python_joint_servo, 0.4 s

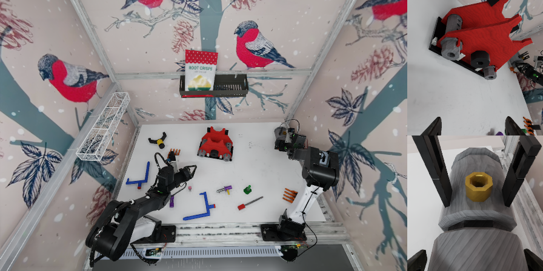R joints -20 115 62 16 -9 -6, 498 -461 56, 78 -13 -61, -16 -99 -1, 92. L joints -23 70 13 36 18 -47, 292 134 123, 71 -61 -35, -17 -63 75, 60. Camera -124 54 897, 64 1 -77, -1 -100 -2
right.servo_j([-0.349, 2.009, 1.089, 0.276, -0.154, -0.112])
right.gripper.move(0.092)
left.servo_j([-0.397, 1.221, 0.226, 0.635, 0.312, -0.820])
left.gripper.move(0.060)

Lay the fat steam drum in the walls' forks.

right.servo_j([-0.350, 2.011, 1.091, 0.276, -0.151, -0.110])
right.gripper.move(0.065)
